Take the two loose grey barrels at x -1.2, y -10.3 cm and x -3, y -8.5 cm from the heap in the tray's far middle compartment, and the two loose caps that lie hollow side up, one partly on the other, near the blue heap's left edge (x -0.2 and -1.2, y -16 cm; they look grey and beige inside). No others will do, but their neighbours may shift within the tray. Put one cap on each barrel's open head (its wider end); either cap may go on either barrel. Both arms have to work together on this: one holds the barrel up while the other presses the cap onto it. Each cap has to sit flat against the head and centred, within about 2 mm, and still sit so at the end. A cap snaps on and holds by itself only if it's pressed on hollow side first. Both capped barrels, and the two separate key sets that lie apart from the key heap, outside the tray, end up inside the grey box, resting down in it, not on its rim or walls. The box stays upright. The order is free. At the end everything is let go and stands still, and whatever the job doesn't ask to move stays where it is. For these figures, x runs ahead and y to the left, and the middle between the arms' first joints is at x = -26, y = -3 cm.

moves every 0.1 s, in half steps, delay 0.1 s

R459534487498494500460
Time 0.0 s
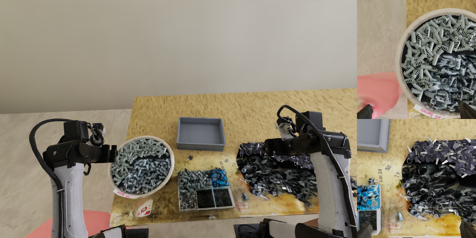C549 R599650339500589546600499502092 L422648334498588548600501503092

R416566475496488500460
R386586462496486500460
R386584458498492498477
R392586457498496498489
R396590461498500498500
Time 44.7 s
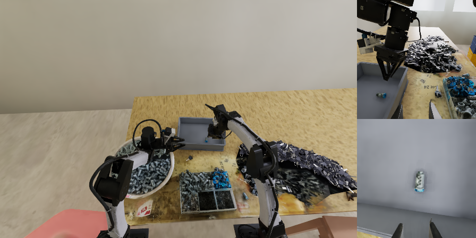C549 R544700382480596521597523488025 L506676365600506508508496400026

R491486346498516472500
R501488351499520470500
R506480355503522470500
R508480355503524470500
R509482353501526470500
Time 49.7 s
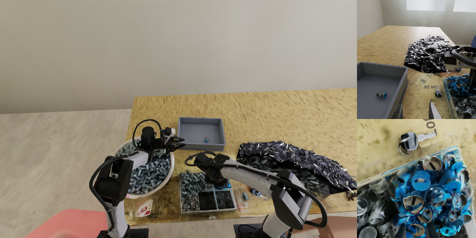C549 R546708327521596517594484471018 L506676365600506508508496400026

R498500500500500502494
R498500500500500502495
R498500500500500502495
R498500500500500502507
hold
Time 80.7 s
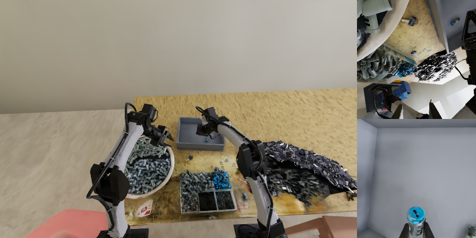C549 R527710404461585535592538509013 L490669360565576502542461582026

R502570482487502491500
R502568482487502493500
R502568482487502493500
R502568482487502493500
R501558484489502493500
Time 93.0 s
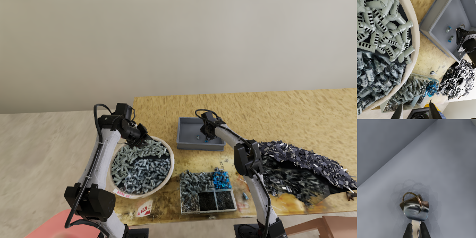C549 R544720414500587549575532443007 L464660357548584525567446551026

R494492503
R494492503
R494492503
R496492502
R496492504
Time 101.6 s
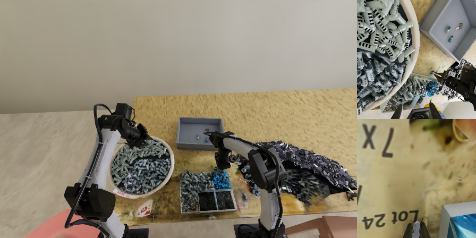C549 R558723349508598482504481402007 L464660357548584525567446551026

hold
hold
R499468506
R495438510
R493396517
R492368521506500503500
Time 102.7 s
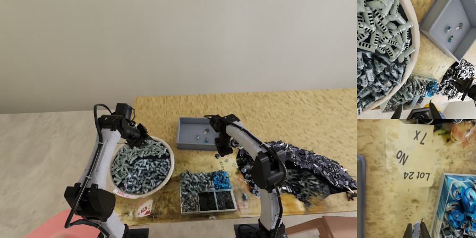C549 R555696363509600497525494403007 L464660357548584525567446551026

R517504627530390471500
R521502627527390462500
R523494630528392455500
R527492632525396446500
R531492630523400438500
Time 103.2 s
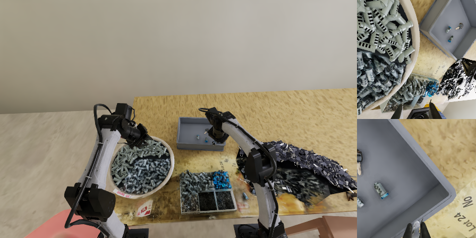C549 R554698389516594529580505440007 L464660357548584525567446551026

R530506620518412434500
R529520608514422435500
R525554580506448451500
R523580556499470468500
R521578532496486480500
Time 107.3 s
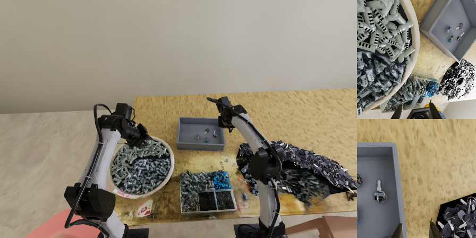C549 R570682401529584546595477481026 L464660357548584525567446551026

R498474500506500503500
R498486502
hold
hold
R500506500
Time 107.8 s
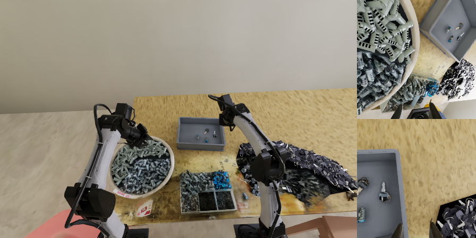C549 R570678401528583549596479481026 L464660357548584525567446551026

R500506500
R500506500
R502506500
R502506500
R500506500
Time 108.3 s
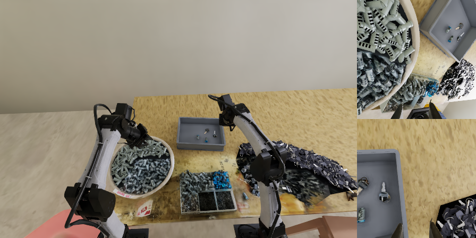C549 R570678401528583549596479481026 L464660357548584525567446551026

R500506500
R500506500
R500506500
R502504500
R500504500
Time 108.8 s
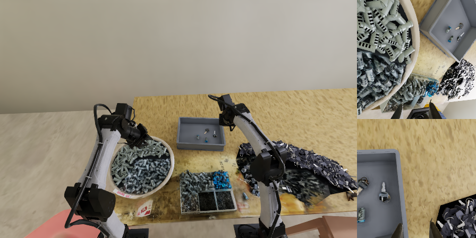C549 R570678401528583549596479481026 L464660357548584525567446551026

R500506500
R500504500
R502504500
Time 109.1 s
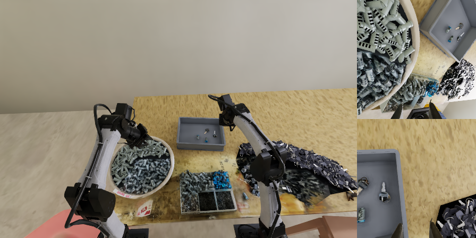C549 R570678401528583549596479481026 L464660357548584525567446551026

R502504500
R500504500
R500504500
R500504500
done
